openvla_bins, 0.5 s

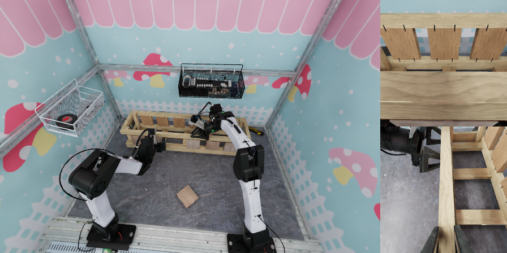R 15 48 855, -82 36 45, 8 -71 70, 19. L -204 72 910, 6 -51 86, 100 6 -4, 93. Camera 824, 1 -70 -72

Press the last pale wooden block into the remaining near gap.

128 128 128 129 130 127 0 125 141 122 124 126 125 254
